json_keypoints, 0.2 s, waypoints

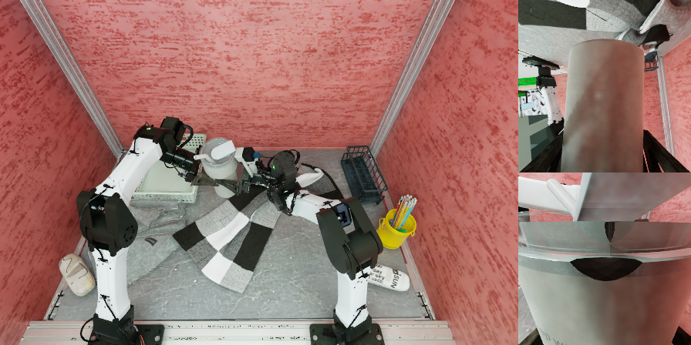R 396 42 285, 17 98 10, 97 -19 17, 88. L 403 56 253, -9 -88 -46, 97 -18 15, 81. Camera -130 -65 887, 64 0 -76, 0 -100 0
{"right": {"points": [375.3, -76.0, 272.6, 343.4, 51.7, 276.1, 448.4, 31.4, 294.2]}, "left": {"points": [413.9, 162.5, 308.4, 452.0, 47.5, 260.8, 353.8, 65.5, 245.9]}}

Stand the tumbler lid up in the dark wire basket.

{"right": {"points": [376.3, -75.9, 271.0, 355.1, 49.7, 276.2, 438.2, 33.9, 289.9]}, "left": {"points": [415.3, 161.4, 312.0, 443.5, 44.1, 271.0, 360.3, 60.0, 257.8]}}
